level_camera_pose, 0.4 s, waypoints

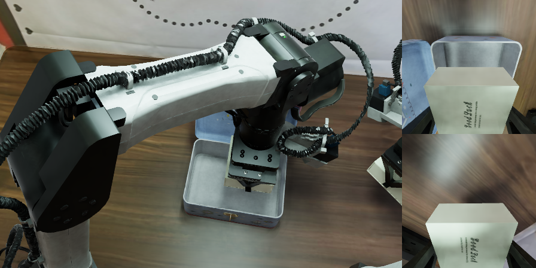R 331 583 267, -1 100 0, 81 1 58, 78. L 81 585 281, -1 100 0, -17 0 -99, 78. Camera 708, 0 87 49, 100 0 0
R583646317499600500581501558078 L520646320499600500483500401078

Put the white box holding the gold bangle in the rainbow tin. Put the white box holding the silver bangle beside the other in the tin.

R583646317499600500581501558076 L525655319498600500483500401076
